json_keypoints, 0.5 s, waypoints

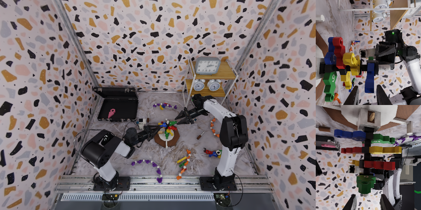R 324 -81 170, -22 85 -49, -96 -26 -3, 30. L 285 44 144, 50 -86 -3, 1 -3 100, 25. Camera -129 62 879, 64 -2 -77, 0 -100 2
{"right": {"points": [349.9, -183.0, 227.9, 347.9, -74.8, 170.4, 300.2, -88.0, 168.7]}, "left": {"points": [224.7, 147.3, 147.0, 285.3, 43.1, 166.4, 284.9, 44.3, 121.0]}}

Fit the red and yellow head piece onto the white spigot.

{"right": {"points": [335.9, -243.1, 256.0, 353.7, -135.6, 199.9, 314.2, -153.7, 175.0]}, "left": {"points": [208.2, 156.3, 155.1, 267.3, 50.1, 167.6, 268.3, 55.2, 122.1]}}
